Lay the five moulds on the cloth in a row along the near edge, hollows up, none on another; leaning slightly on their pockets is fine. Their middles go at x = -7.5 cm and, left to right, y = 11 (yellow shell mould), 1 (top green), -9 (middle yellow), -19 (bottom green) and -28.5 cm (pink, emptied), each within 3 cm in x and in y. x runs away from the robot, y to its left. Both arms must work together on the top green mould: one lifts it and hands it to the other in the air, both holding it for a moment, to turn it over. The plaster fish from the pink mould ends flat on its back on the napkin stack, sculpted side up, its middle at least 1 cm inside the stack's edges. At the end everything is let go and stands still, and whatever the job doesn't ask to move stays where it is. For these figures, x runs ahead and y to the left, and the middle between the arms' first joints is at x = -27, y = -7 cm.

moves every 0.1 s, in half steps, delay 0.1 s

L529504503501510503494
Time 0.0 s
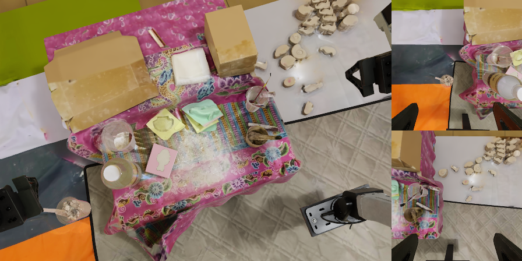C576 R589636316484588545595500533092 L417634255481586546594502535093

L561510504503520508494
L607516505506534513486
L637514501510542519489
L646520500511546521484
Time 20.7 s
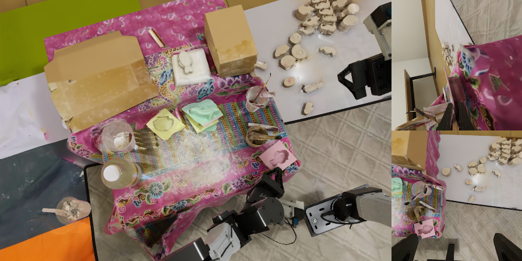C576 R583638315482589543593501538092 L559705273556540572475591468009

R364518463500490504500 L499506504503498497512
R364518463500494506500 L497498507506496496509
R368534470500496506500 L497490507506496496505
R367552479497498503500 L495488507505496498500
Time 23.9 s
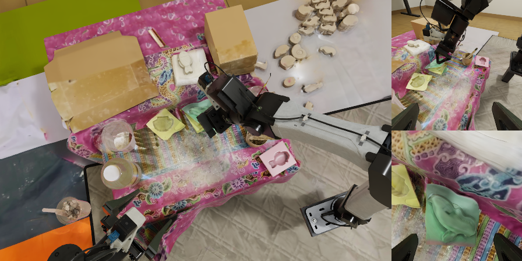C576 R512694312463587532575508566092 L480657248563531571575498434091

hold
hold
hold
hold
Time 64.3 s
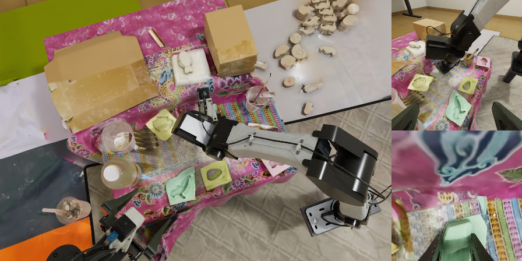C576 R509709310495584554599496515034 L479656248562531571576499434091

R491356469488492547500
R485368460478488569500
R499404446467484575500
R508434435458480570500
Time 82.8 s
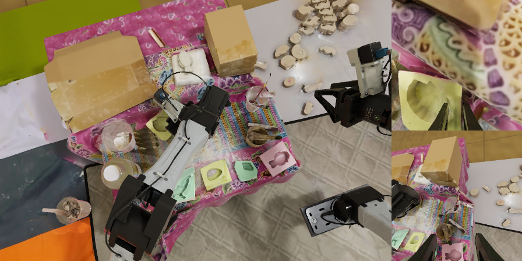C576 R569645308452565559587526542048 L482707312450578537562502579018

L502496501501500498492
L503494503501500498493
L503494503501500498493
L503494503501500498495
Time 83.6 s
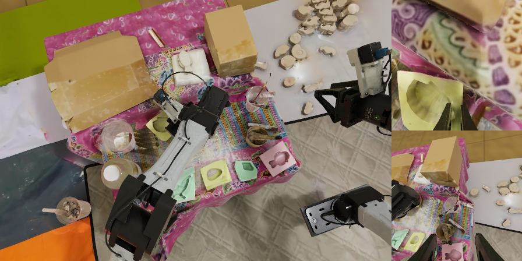C576 R569645308452565559587526542048 L482707311450579536562504578013

L563436464502524501500
L581426428496548500500
L582416403490566503500
L576418392485576505500
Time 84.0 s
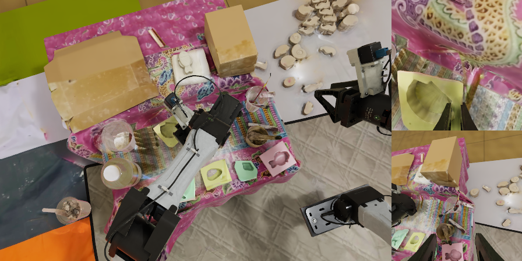C576 R569645308452565559587526542048 L490700303455580539572507569013

L570430390482582508500
L544452392479584509500
L518468398479584511500
L484484404478586513500
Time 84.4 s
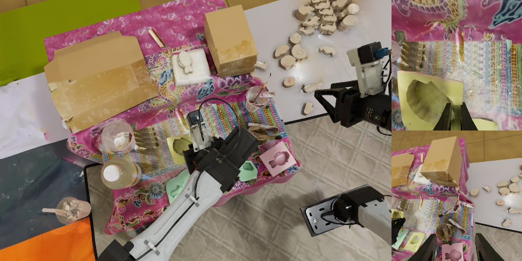C576 R569645308452565559587526542048 L500690285472584547593512534013

L464494409479588511500
L454500407476590512500
L447502411476592512500
L445504415479592511500
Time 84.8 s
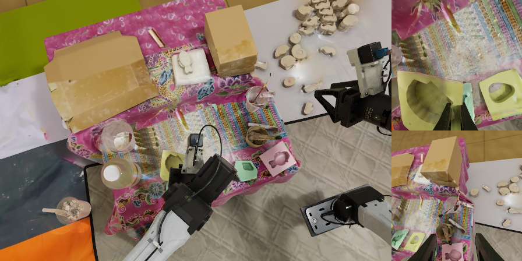C576 R569645308452565559587526542048 L494689270488588545598517491013

L448506413479592509500
L452508413477594508500
L452510408477594508500
L453542422481586505500
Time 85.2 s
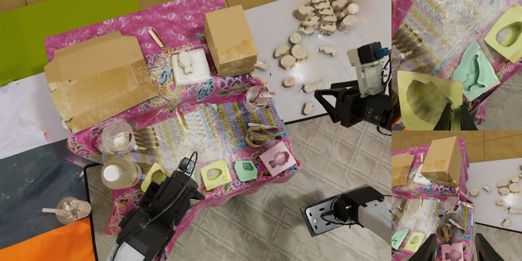C576 R569645308452565559587526542048 L482689256502593536585518450013

L455574433484576502500
L466588455489554502500
L479584471494536500500
L494558487499522497500
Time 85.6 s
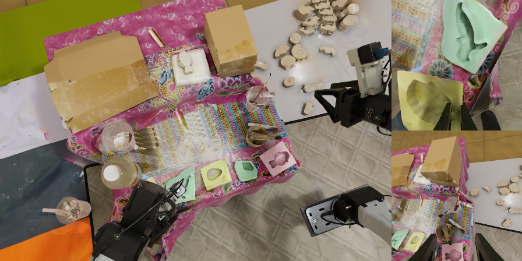C576 R569645308452565559587526542048 L474700247509596527566515426013

L499544487496512499500
L500530489496508500500
L499522491
L501516492
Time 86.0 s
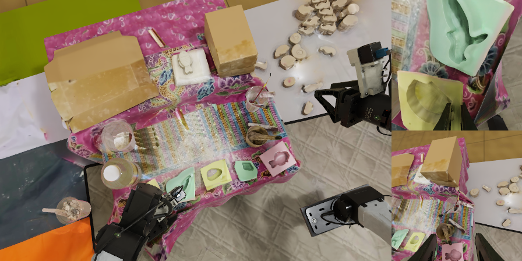C576 R569645308452565559587526542048 L473706247511596527561515422013

L501512492
L501510492
L501510492
L501510492
L501510492
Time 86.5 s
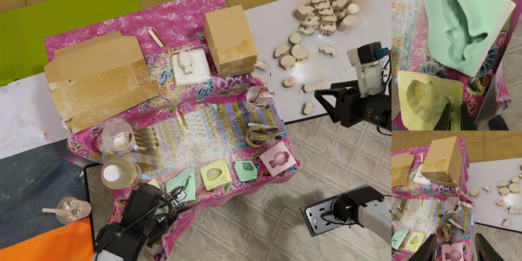C576 R569645308452565559587526542048 L473707246511596527560515422013

L500506494
L501504496
hold
hold
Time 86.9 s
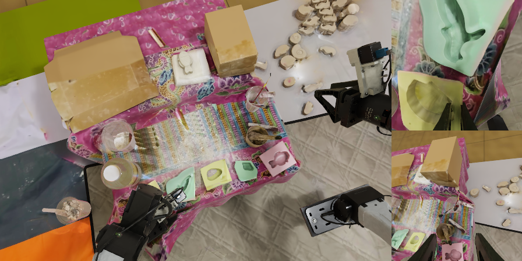C576 R569645308452565559587526542048 L473708246512596526560514421013

hold
hold
L500500500500500500514
L500500500500500500514
L500500500500500500509
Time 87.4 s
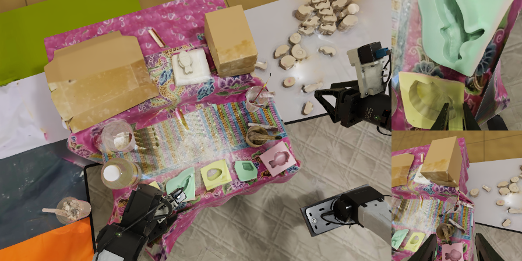C576 R569645308452565559587526542048 L473708246512596526560514421022

hold
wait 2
L500480500
L502460501
L500426504
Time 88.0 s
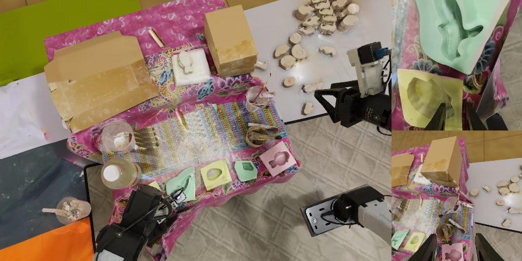C576 R569645308452565559587526542048 L473708245511596525560513421026

L505394521510500495500
L495366518513500494500
L482350508513498494500
L480362507515500495500
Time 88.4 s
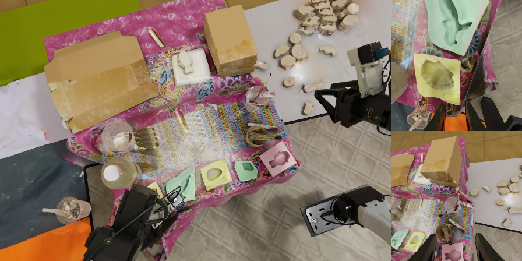C576 R569645308452565559587526542048 L471697241509598519559510420026

L486382509516500493500
L493428508512502496500
L498456510510502497500
L501474509507502498500
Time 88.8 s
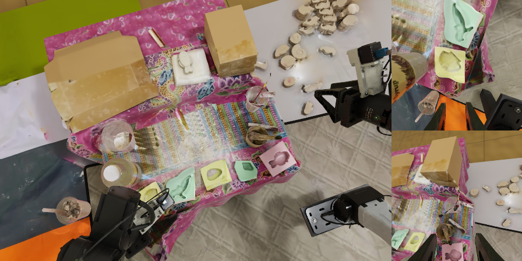C576 R569645308452565559587526542048 L468680241511597523560512421026

L501476509507500498500
L501476509505500498500
L501476509505498498500
L500482506505498498500
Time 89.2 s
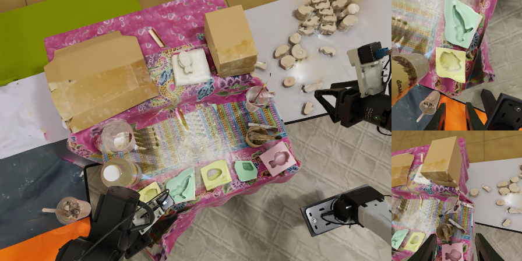C576 R569645308452565559587526542048 L468678241511596524560513421026

L499490502
L500494500
L499496502
hold
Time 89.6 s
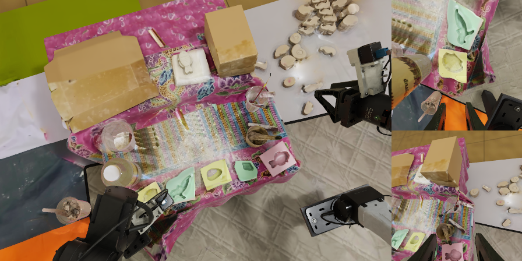C576 R569645308452565559587526542048 L468677242512596525560513421026

hold
hold
hold
hold
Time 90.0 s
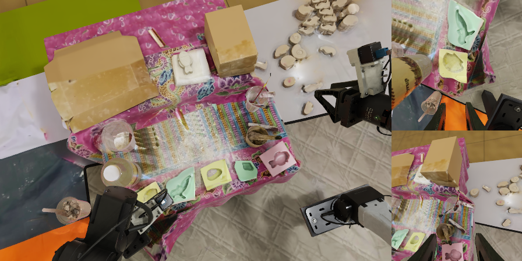C576 R569645308452565559587526542048 L468677242512596525560513421026

hold
hold
hold
hold
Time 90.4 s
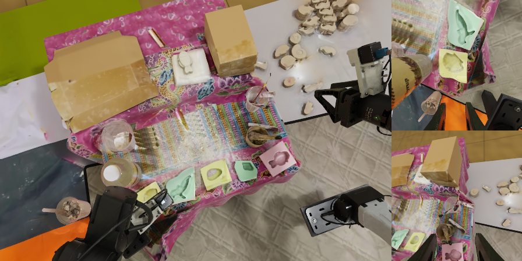C576 R569645308452565559587526542048 L468677242512596525560513421026

hold
hold
hold
hold
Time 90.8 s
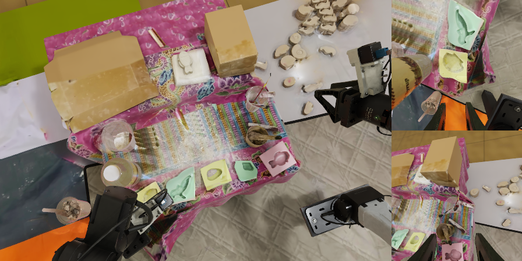C576 R569645308452565559587526542048 L468677242512596525560513421026

done
